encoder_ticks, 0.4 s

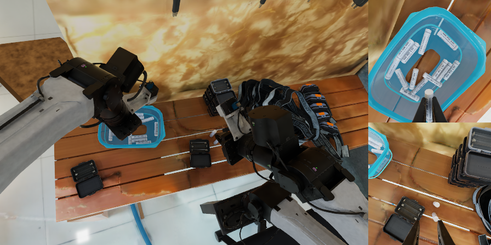R joints 13 37 28 -43 1 -2, 205 -267 108, 59 12 -79, 24 -97 3, 25. L joints -46 125 107 -64 5 18, 306 -30 79, 3 -17 -99, -91 -42 4, 9. Camera 89 -30 615, 32 -26 -91, -32 -93 16
2190,2470,2367,1553,2055,2021,25,1526,3470,3265,1321,2109,2256,9

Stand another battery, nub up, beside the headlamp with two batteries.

2289,2412,2381,1549,2095,2009,25,1556,3388,3199,1266,2227,2060,6
